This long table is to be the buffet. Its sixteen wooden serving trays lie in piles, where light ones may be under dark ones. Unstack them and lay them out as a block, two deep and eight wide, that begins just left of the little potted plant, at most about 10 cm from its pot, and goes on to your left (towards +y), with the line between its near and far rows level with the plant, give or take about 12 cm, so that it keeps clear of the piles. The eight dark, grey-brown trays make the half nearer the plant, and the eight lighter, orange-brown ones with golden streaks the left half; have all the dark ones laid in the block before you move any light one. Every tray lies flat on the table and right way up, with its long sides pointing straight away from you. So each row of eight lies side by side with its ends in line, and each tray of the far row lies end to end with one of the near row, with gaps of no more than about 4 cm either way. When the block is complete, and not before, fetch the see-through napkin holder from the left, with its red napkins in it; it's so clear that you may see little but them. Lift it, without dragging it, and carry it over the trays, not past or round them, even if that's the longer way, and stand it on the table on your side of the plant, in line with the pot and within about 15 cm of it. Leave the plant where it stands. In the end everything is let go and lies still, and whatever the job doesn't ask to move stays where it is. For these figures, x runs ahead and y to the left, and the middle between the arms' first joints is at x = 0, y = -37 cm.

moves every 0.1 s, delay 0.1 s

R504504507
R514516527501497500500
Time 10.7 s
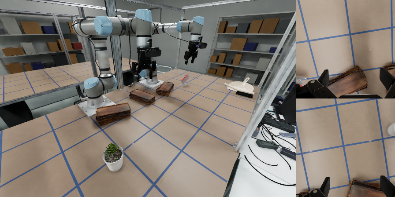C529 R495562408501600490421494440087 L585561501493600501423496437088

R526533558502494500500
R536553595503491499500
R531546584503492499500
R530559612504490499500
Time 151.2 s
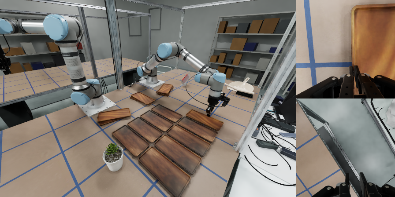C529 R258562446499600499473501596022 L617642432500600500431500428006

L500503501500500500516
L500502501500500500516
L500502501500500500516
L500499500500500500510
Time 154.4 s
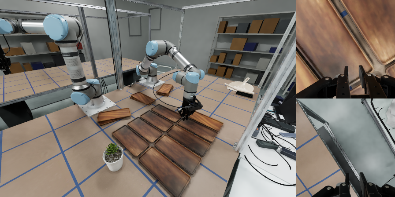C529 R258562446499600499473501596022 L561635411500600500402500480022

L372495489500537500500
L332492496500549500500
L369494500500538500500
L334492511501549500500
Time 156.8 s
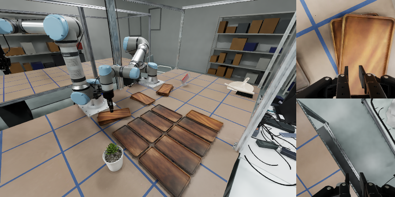C529 R258562446499600499473501596022 L432629428500600500460500592022

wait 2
L502504495500502500500
L504507491500505500500
L505512487500507500500
L507516485501508500500
L507518485501508500500
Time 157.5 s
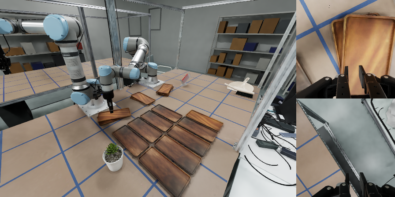C529 R258562446499600499473501596022 L432630426500600500463500593022

L506519486501507500500
L505516489500506500500
L504516492500504500500
L503516494500503500500
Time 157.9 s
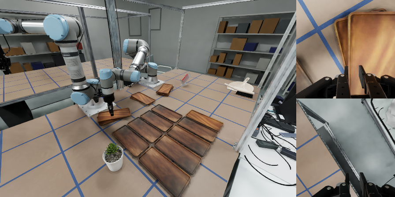C529 R258562446499600499473501596022 L433634423500600500468500595022

L502516495
L502516497
L502516498
L501513499
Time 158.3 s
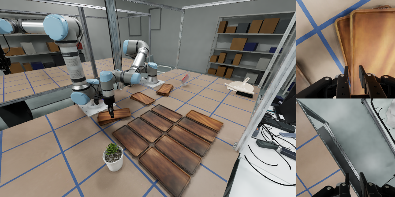C529 R258562446499600499473501596022 L434637422500600500470500595022

L501513500
L501512500
L501510500
L501509500
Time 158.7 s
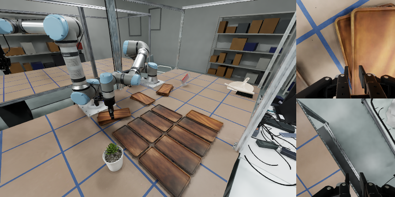C529 R258562446499600499473501596022 L434639421500600500470500595022

L501507500500501500478
L501506501500501500478
L501505501500501500478
L501504501
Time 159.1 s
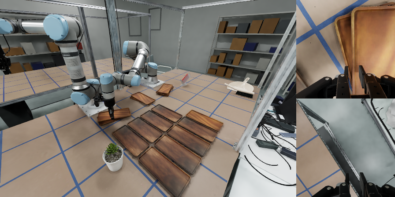C529 R258562446499600499473501596022 L434640421500600500470500596017

L501501501500500500488
L501499501501500500494
L501493501501500500494
L501487501501500500494
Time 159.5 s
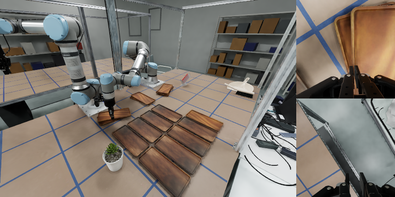C529 R258562446499600499473501596022 L434641421500600500471500596006

L501481500
L501482499
L501485499
L501491499
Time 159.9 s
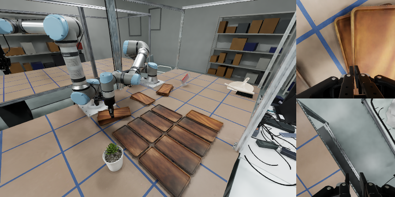C529 R258562446499600499473501596022 L434638422500600501471499596006

L501494499
L500496499
L500497499
L500498499
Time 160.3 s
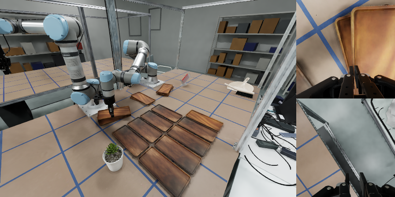C529 R258562446499600499473501596022 L434636422500600501471499596006

hold
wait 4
L509501497500497500494
L535501487500490500494
L576501473500478500494
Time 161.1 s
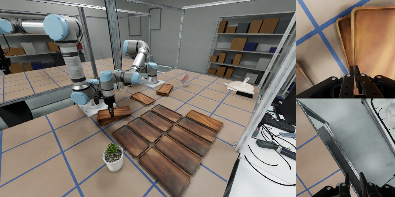C529 R258562446499600499473501596022 L435636421500600500470500595006

L626501461500464500494
L612500467500468500494
L652500464500457499494
L618500475501467499494
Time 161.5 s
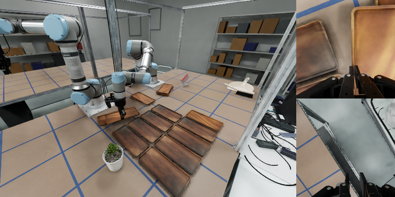C529 R258562446499600499473501596022 L457636414500600500449500586006

L661500476501455500494
L627501485501465500494
L675500491500452500494
L637501496500463500494
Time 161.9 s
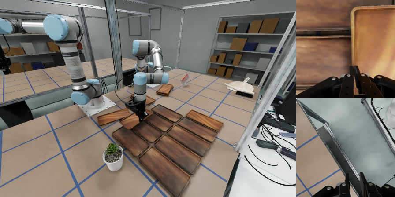C529 R258562446499600499473501596022 L491636408500600501424499565006

L603500499500472500494
L643500510500461500494
L613500510500469500494
L670500526500453500494
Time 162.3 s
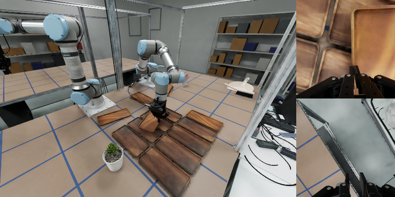C529 R258562446499600499473501596022 L523636408500600501408499540006

L636500524500462500494
L603500520500471500494
L637500538500461500494
L606500532501469500494
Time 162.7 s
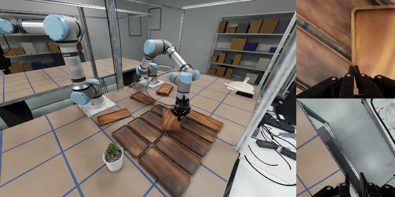C529 R258562446499600499473501596022 L556636413499600500400499509006

L652500555501455500494
L620500546501464500494
L648500568500455500494
L612500555500466500494
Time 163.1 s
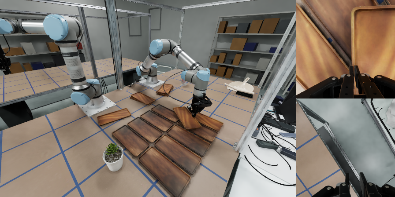C529 R258562446499600499473501596022 L587636423499600501403499478006

L628499572500460499494
L595499556500470499494
L602499567500466499494
L595499568500468500494
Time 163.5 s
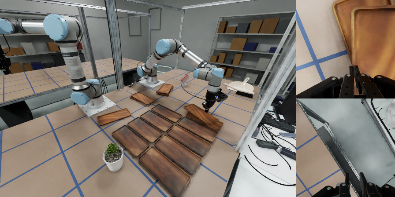C529 R258562446499600499473501596022 L616635438500600500414500449006

L581500560500472500494
L557500544500480500494
L535500528500488500494
L518500515500493500494
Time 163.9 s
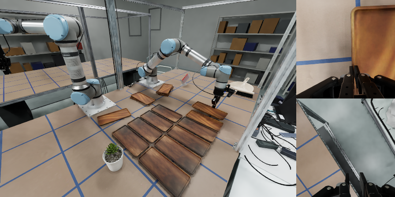C529 R258562446499600499473501596022 L636635452500600500428500431006

L508500508500497500494
L503500504
L501500502
hold
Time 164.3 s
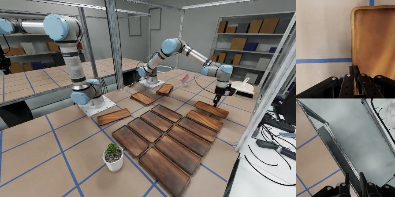C529 R258562446499600499473501596022 L639635455500600500431500428006

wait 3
L500505499
L500510499
L500515500
L499519500
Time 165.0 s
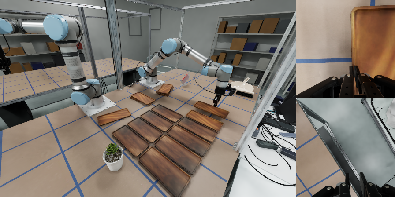C529 R258562446499600499473501596022 L639635455500600500431500428006

L499518500
L499517500
L499516500
L499514500
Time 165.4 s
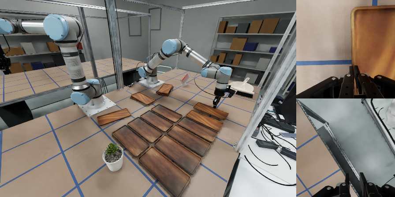C529 R258562446499600499473501596022 L639639455500600500431500428006

L499513500
L499512500
L499511500
L499509500
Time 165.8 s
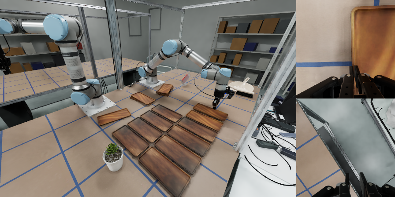C529 R258562446499600499473501596022 L639641455500600500431500428006

L499507500500500500516
L499506500500500500516
L499505500500500500516
L499504500500500500516
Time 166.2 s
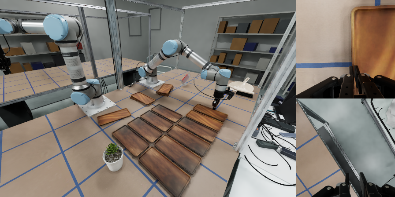C529 R258562446499600499473501596022 L639643455500600500431500428009

L499501500501500500510
L500498500
L500491500
L501484500
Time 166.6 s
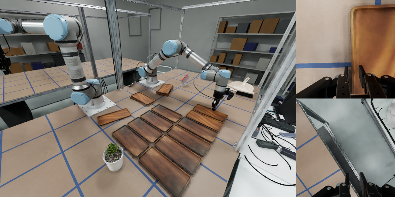C529 R258562446499600499473501596022 L639643455500600500431500428022

L501479500
L501480499
L501483499
L501488499
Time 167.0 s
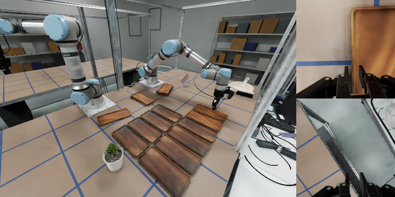C529 R258562446499600499473501596022 L639641455500600501431500428022

L501491499
L501493499
L501494499
L501495500
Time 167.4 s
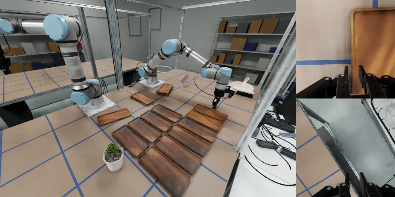C529 R258562446499600499473501596022 L639639455500600501431500428022

L501496500
L500498500
hold
hold
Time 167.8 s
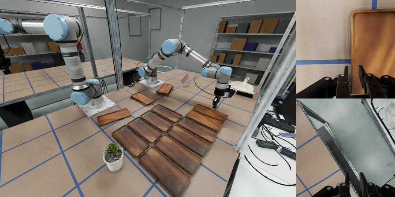C529 R258562446499600499473501596022 L639638455500600501431501428022

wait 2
L494501495500502501500
L476501482500508501500
L447500462500517501500
L411499439500527501500
L372498420500538500500
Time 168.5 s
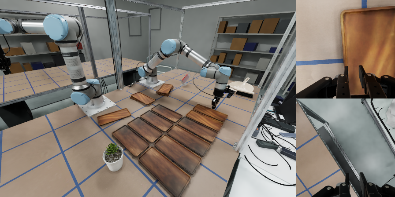C529 R258562446499600499473501596022 L634638451500600501427500432022

L390498433500533500500
L360497426500541500500
L394498448500531500500
L358497441500540500500
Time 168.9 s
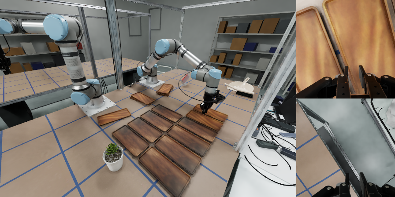C529 R258562446499600499473501596022 L606637433500600501410500456022

L389497457500531501500
L347496451500541501500
L379497465500532501500
L337496463500543500500
